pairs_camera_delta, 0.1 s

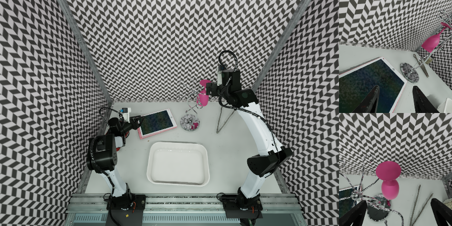R 251 -147 774, -2 -38 92, 100 -9 -1, 90. L -185 28 938, 69 -51 52, 63 7 -77, 46. Camera 910, -1 -63 -78

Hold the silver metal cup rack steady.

R: position x=-5 y=-12 z=+27 rotation rx=-1.2 ry=+0.4 rz=-0.3 grip=+1 | L: position x=+29 y=-6 z=+6 rotation rx=+5.0 ry=+3.3 rz=+7.3 grip=-1
